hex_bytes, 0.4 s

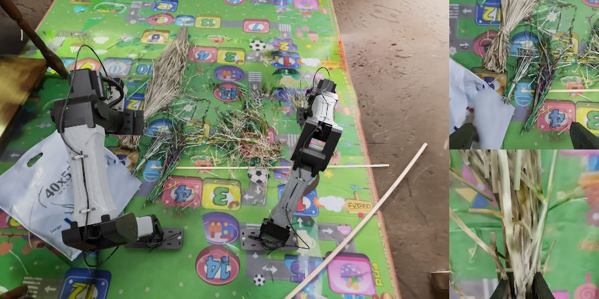R 342 862 586, 3 96 29, 100 -1 -8, 24. L -288 596 397, 0 88 47, 100 1 -1, 92. Camera 915, 0 88 47, 100 0 0

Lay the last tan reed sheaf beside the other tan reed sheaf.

7C68038B5800800800FFF800800800800800800000
